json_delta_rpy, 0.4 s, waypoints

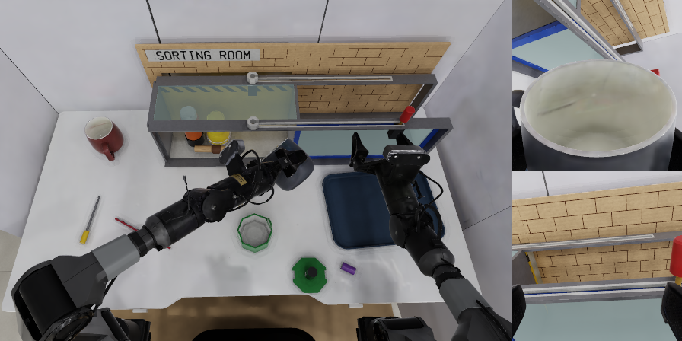R 392 -280 246, 99 7 -12, 6 -99 -9, 99. L 326 -70 244, 56 -73 -39, -1 -48 88, 92. Camera 2 2 868, 45 -1 -89, 0 -100 1

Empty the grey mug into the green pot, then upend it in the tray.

{"right": {"position": {"x": -47.6, "y": 91.5, "z": 13.6}, "rotation": {"roll": 6.7, "pitch": -7.6, "yaw": 16.1}, "grip": 1.00}, "left": {"position": {"x": -22.1, "y": 33.4, "z": 43.8}, "rotation": {"roll": -4.8, "pitch": 12.9, "yaw": 1.7}, "grip": 0.82}}
